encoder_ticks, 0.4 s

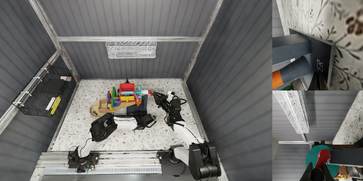R joints 5 65 29 37 -25 90, 360 -191 257, 85 53 -1, -2 0 -100, 17. L joints -64 131 83 -15 -45 37, 323 -91 19, 79 0 -61, -61 -1 -79, 0. Camera -119 -55 894, 63 0 -78, -1 -100 -1
2103,2790,2373,2466,1761,3072,17,1319,3535,2998,1883,1532,2473,0

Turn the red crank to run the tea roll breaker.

2104,2800,2338,2508,1761,3071,1,1322,3540,2996,1873,1552,2471,0
